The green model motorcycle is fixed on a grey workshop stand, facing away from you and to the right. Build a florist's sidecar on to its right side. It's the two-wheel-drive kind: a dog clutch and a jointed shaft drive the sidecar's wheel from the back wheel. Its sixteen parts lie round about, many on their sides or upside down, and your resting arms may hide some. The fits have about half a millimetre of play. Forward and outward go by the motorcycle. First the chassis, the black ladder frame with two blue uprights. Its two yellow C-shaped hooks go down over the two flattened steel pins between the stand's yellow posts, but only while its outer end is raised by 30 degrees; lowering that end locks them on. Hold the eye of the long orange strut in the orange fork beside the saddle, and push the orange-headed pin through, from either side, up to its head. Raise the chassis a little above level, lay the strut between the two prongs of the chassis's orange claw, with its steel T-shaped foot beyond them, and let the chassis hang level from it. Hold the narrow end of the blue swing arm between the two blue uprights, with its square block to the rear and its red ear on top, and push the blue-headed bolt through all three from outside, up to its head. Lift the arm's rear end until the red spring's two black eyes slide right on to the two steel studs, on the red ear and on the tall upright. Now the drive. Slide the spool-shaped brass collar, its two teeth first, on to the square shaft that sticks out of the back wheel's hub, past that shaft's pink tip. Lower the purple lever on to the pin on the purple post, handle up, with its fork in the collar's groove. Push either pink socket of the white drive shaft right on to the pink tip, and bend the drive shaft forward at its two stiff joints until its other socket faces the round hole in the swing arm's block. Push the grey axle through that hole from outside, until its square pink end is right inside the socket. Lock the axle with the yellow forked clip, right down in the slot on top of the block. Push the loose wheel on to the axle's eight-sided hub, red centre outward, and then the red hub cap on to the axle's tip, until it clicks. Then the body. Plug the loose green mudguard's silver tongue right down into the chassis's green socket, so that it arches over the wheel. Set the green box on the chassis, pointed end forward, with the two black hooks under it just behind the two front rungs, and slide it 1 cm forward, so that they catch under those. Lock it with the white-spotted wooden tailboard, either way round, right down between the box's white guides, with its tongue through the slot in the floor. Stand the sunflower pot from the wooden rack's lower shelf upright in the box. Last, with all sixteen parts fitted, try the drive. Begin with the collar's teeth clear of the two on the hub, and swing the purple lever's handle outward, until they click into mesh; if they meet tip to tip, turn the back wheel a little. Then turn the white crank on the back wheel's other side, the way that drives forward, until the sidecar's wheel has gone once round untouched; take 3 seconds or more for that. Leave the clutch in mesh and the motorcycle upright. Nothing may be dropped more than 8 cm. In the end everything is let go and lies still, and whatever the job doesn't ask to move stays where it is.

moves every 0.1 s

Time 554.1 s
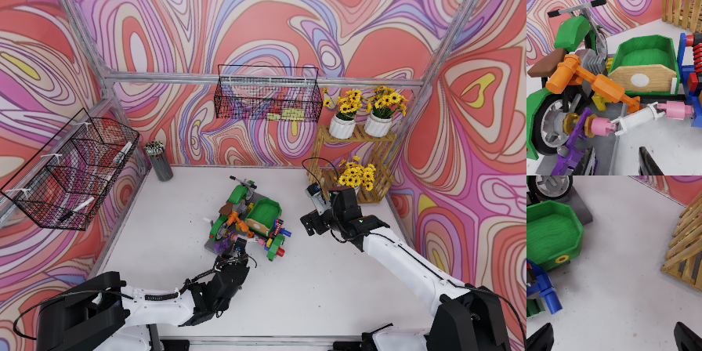C546 R546669365473568568587487548093 L484682341518531593593524474033

R530493515515514507500
R535492516516515508500
R536490518518515508500
R531492514516513507500
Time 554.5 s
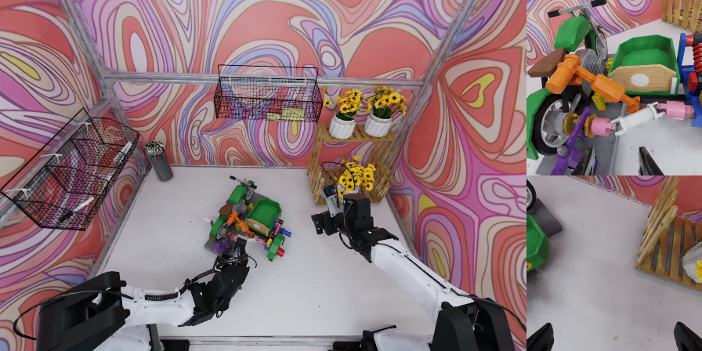C546 R556670367479560577593487535093 L484682341518531593593524474033

R533492514517514507500
R535491516519515508500
R530491513517513507500
R535491514518514508500
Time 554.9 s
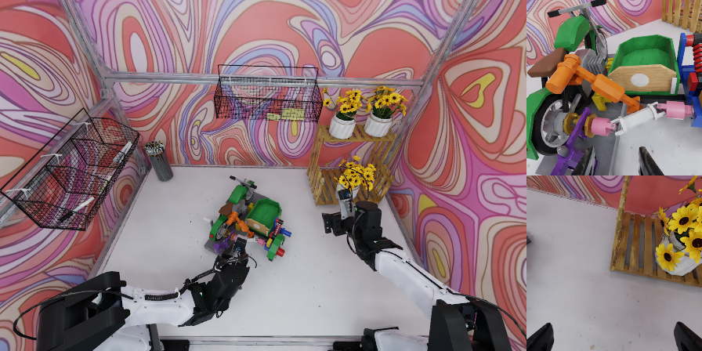C546 R568673370488550586598489519093 L484682341518531593593524474033

R536490516520515508500
R530494514517513507500
R532498514516514507500
R532496515517513507500
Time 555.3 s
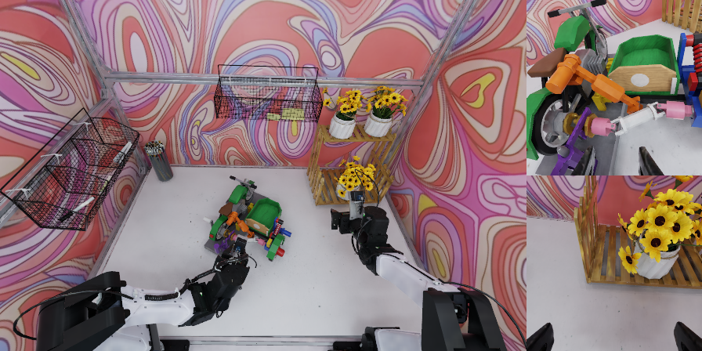C546 R578674374496539592600494506093 L484682341518531593593524474033

R532496513517513507500
R529498512514512505500
R521496511513509504500
R517496510512507503500
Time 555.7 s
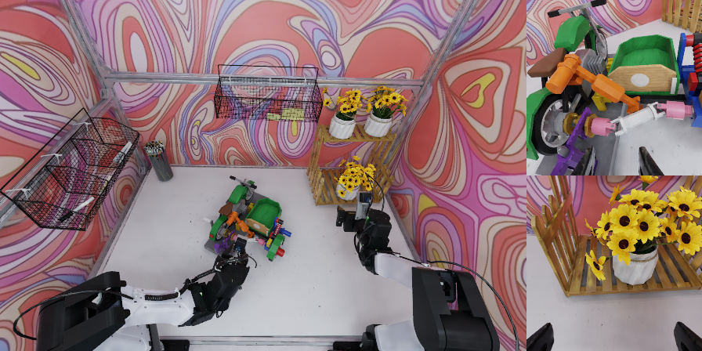C546 R585676378503531595600498497093 L484682341518531593593524474033

R515498507510506502500
R514499505508506502500
R512498504507505502500
R511499503506505502500
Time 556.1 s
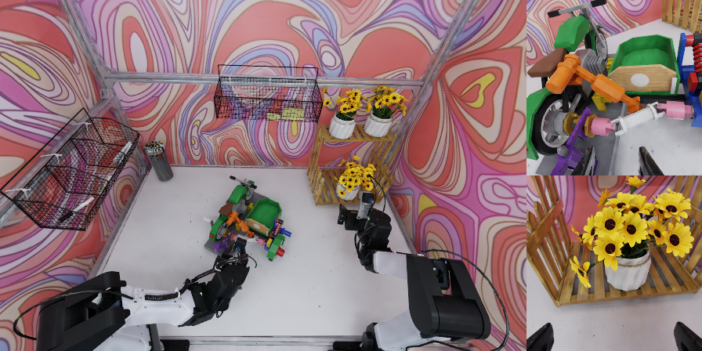C546 R588677380506527596600500494093 L484682341518531593593524474033

R511500503506505502500
R511501503506504501500
R510499502505504501500
R508497500505503501500
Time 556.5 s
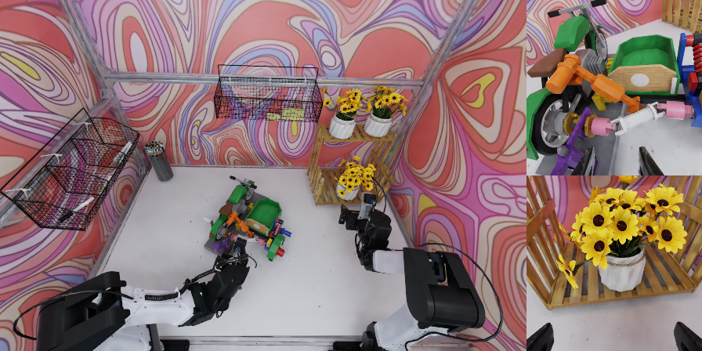C546 R590679381508526596600500492093 L484682341518531593593524474033

R504495499504503501500
R504495499504502501500
R504497499503502501500
R503497499503502501500
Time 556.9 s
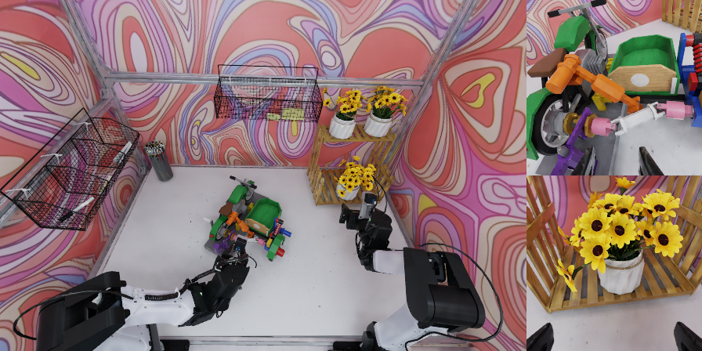C546 R591678381508524597600501491093 L484682341518531593593524474033

R503498498503502500500
R502501498
R502503498
R502502499
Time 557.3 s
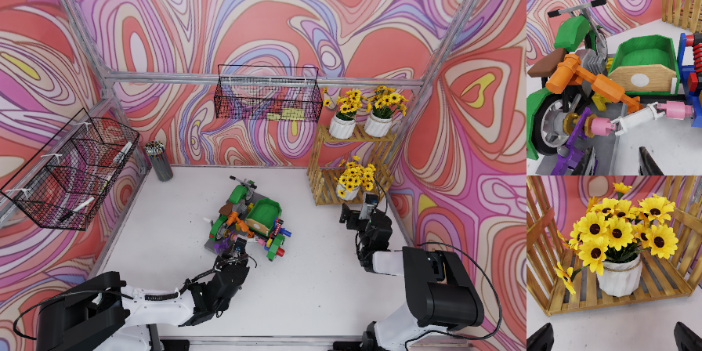C546 R591678381509522597600501490093 L484682341518531593593524474033

hold
hold
hold
hold
R502506512493500501500
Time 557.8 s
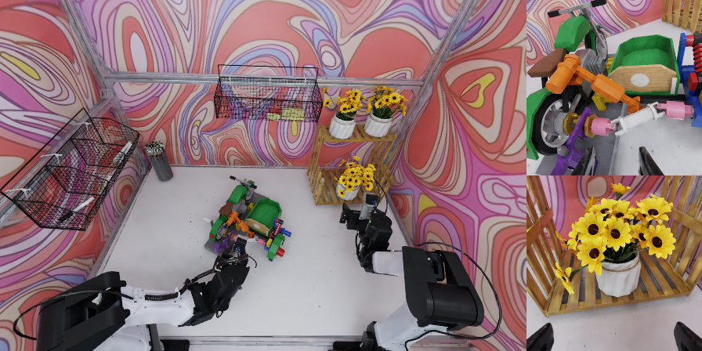C546 R591678381510522597599501490093 L484682341518531593593524474033

R504510524487500501500
R506514536481501501500
R507517538478501501500
R506524534475501502500
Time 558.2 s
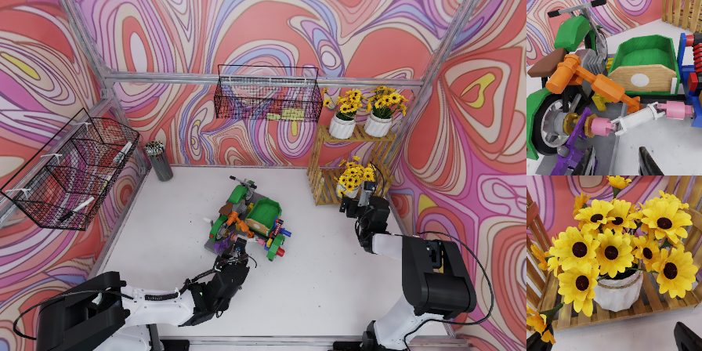C546 R593678393510533594599501489093 L484682341518531593593524474033

R505529531473500502500
R505526530471500502500
R504521529472500502500
R502516516478500502500
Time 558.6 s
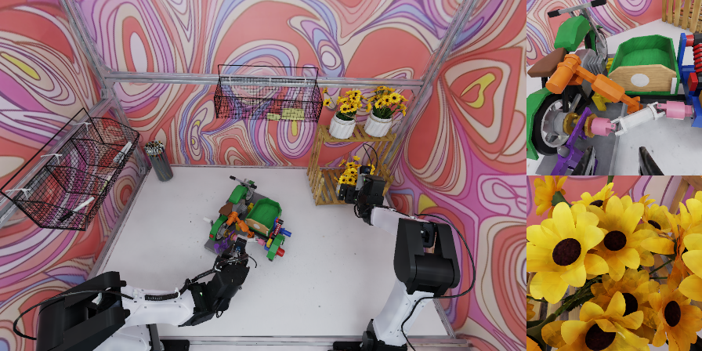C546 R595681405510550586599501488093 L484682341518531593593524474033

R501517506483499501500
R500520500486499501500
R501515507490499500500
R501507513494499500500
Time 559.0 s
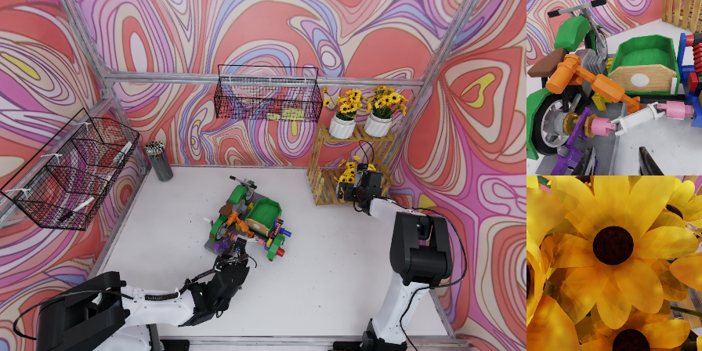C546 R596686408509561579599501488093 L484682341518531593593524474033

R501501516497499500500
R501499515
R501499513
R501499510
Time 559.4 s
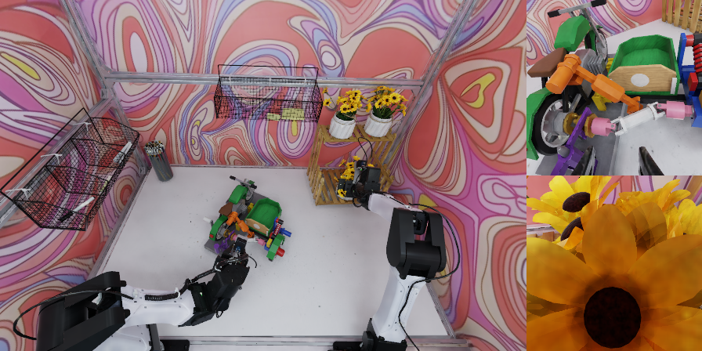C546 R597686413509562578599501488093 L484682341518531593593524474033

R501498510
R501497510
R500497510
R500498509499499500500
